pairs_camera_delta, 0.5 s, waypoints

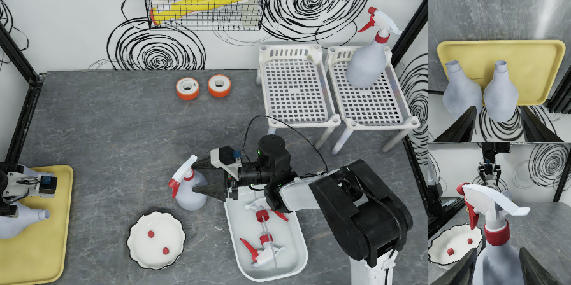R -39 81 783, -99 10 3, -7 -85 52, 57. L -433 127 733, -5 48 87, 10 87 -48, 58. Camera 845, 0 -50 -87

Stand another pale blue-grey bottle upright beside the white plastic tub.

R: grip=+1 | L: position x=+3 y=+4 z=-2 rotation rx=-1.4 ry=+1.1 rz=-0.6 grip=+1
